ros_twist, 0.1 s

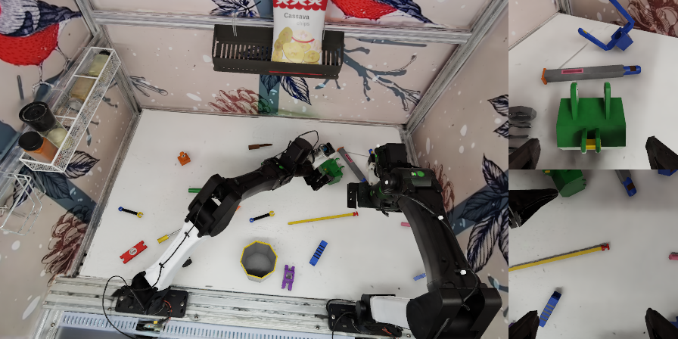R 285 -288 194, 26 0 -96, 0 -100 0, 89. L 463 -203 77, 36 -78 -50, -91 -42 0, 89. Camera -92 14 935, 53 3 -85, 8 -100 1

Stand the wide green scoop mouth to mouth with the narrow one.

right_twist: {linear: {x: 0.000, y: 0.000, z: 0.000}, angular: {x: 0.00, y: 0.00, z: 0.00}}
right_gripper: {position: 0.089}
left_twist: {linear: {x: 0.007, y: -0.012, z: -0.023}, angular: {x: 0.00, y: 0.00, z: 0.00}}
left_gripper: {position: 0.089}
